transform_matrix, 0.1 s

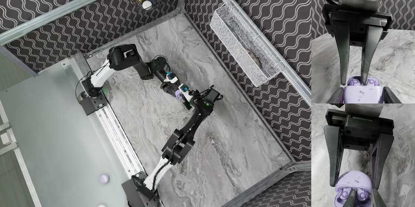R 421 32 89, -13 81 -57, 96 24 13, 20. L 404 55 80, 20 -97 -10, -98 -21 3, 49. Camera 84 -261 1238, 15 26 -95, 87 -50 0
right matrix: -0.245 0.961 -0.127 0.421 0.533 0.243 0.810 0.032 0.810 0.130 -0.572 0.089; gripper: 0.020
left matrix: 0.046 -0.978 0.202 0.404 -0.091 -0.206 -0.974 0.055 0.995 0.027 -0.099 0.080; gripper: 0.049

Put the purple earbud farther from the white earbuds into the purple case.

right matrix: -0.257 0.960 -0.109 0.422 0.527 0.234 0.817 0.018 0.810 0.152 -0.567 0.119
left matrix: 0.046 -0.979 0.198 0.405 -0.092 -0.202 -0.975 0.056 0.995 0.027 -0.100 0.079; gripper: 0.006
